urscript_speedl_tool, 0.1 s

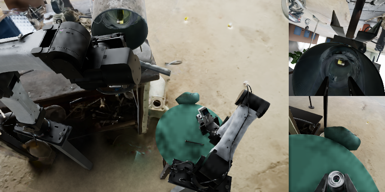R 294 1025 436, -34 50 80, 86 -17 47, 29. L -72 412 399, 22 36 91, -95 30 11, 33. Camera 785, 0 88 48, 100 0 0

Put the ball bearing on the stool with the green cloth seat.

speedl(in_tool([-0.008, -0.012, 0.002, 0.03, 0.00, 0.04]), a=5) # right
rq_move(183) # right
speedl(in_tool([-0.007, -0.002, 0.025, -0.07, -0.06, 0.17]), a=5) # left
rq_move(182) # left
